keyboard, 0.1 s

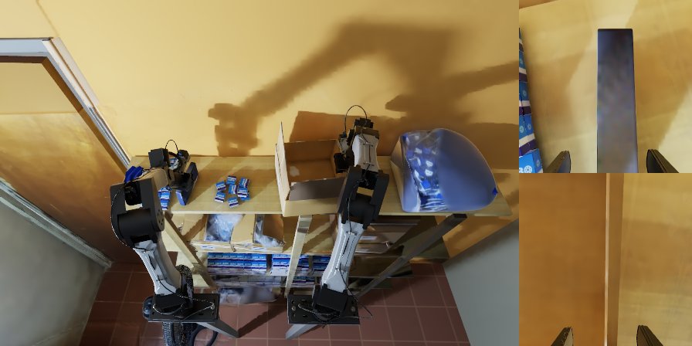R 302 864 586, -2 98 17, 100 1 9, 45. L -316 900 570, 13 86 49, 97 -1 -25, 54. Camera 968, -2 83 56, 100 2 0

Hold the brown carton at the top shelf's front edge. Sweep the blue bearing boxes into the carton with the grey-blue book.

R> x5 L> r1 x4
